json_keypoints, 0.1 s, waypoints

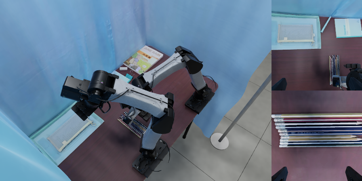R 165 116 70, -2 1 -100, 100 -1 -2, 93. L 250 322 336, 51 -12 -85, 0 -99 14, 94. Camera -185 528 1005, 41 -44 -80, -75 -66 -1
{"right": {"points": [166.6, 114.8, 189.5, 108.0, 116.3, 70.5, 221.4, 115.3, 68.7]}, "left": {"points": [189.0, 336.5, 438.8, 249.7, 265.3, 344.3, 250.1, 378.6, 328.5]}}

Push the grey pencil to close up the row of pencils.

{"right": {"points": [166.4, 106.8, 203.4, 108.2, 106.9, 83.9, 222.8, 106.9, 83.0]}, "left": {"points": [189.5, 335.4, 438.9, 249.4, 265.5, 343.0, 250.0, 379.3, 328.9]}}
